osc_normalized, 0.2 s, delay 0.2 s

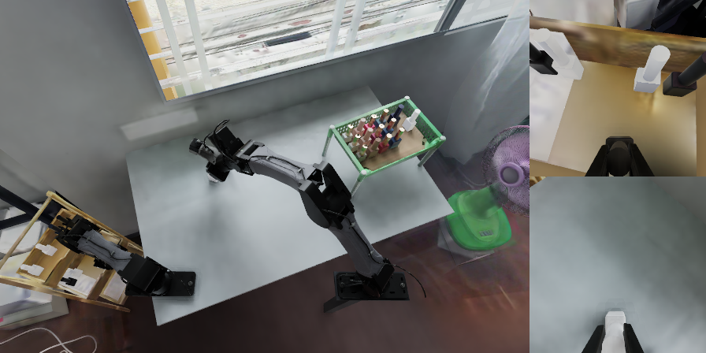R 358 187 80, 24 60 -76, 93 -36 1, 17. L 165 712 -361, 10 67 -73, 99 -15 0, 17. Camera -146 -3 962, 47 1 -88, 1 -100 -1

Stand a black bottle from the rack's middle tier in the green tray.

[0.003, -0.014, 0.077, 0.000, 0.000, 0.000, 0.81, -0.028, 0.004, 0.050, 0.158, 0.004, 0.055, 0.96]
